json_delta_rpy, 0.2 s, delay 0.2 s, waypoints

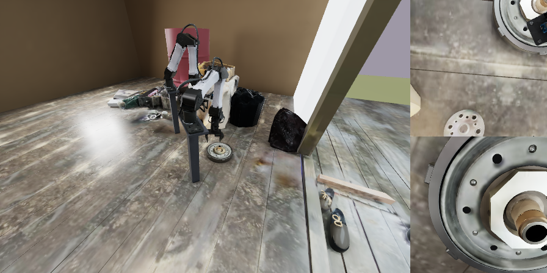R 220 -114 138, -2 -2 -100, 96 -28 -2, 91. L 231 99 310, 27 -25 -93, -67 -74 1, 60. Camera -146 -899 789, 29 76 -58, 94 -35 0

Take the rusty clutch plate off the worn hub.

{"right": {"position": {"x": 41.9, "y": -4.7, "z": -8.3}, "rotation": {"roll": 1.0, "pitch": -1.1, "yaw": 1.0}, "grip": 1.00}, "left": {"position": {"x": -0.5, "y": 0.7, "z": 0.4}, "rotation": {"roll": 0.0, "pitch": -0.4, "yaw": 0.2}, "grip": 0.65}}
